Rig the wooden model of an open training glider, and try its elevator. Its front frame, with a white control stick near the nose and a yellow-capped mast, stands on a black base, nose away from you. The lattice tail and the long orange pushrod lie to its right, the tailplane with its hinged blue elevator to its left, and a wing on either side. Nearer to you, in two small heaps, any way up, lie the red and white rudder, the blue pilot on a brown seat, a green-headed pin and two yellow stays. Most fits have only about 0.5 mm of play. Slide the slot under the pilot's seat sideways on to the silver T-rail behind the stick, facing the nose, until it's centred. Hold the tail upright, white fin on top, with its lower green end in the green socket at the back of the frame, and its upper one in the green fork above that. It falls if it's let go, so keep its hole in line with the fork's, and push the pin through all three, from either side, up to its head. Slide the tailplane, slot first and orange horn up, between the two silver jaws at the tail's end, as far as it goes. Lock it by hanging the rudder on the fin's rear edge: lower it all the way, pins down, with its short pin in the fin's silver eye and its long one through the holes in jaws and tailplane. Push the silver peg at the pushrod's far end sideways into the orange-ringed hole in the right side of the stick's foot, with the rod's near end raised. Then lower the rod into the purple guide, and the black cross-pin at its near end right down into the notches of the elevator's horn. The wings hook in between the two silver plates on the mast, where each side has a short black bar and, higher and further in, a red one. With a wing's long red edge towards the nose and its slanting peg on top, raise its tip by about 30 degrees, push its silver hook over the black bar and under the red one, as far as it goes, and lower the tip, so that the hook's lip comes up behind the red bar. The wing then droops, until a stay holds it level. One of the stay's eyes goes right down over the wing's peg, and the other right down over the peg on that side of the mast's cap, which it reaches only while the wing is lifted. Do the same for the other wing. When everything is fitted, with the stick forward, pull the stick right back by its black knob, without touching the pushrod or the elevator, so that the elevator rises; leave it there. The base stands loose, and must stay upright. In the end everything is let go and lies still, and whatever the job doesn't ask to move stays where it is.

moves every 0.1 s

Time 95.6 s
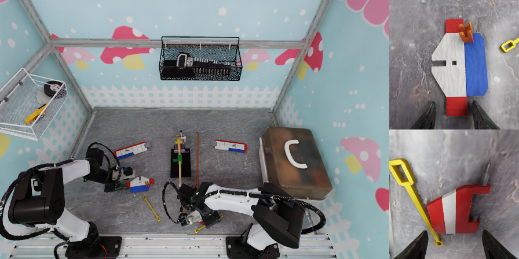C552 R519719310518598510459498591068 L424720342556582513520502402045

R497507501 L500504497
R497505502
R498505501
R498505501
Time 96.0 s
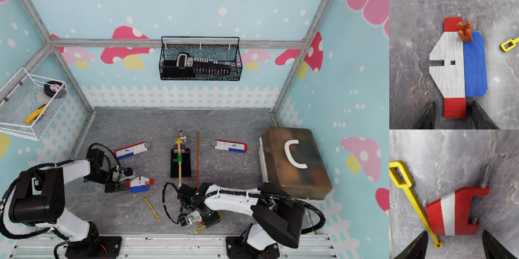C552 R519720310517598511459497591068 L424721341556582513521501402045

R498505501
R499504501
R499502500
hold
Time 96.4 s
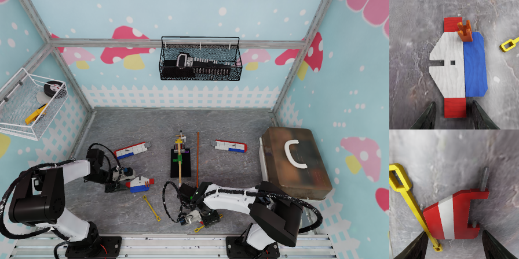C552 R519721310517598509460498592068 L424721341556582513521501402045

hold
hold
R500501500500500500474 L500500499499500500468
R500501500500500500474 L500500499500500500468
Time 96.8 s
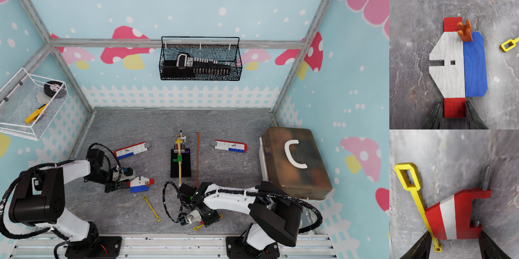C552 R519721310517598509460499592059 L424721341556582513521501402030

R500500501500500500484 L500500499500500500484
R500500501501500500484 L500500499500500500490
R500500501501500500484 L500500500500500500490
L500500500500500500490
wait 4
R500500501500500500514
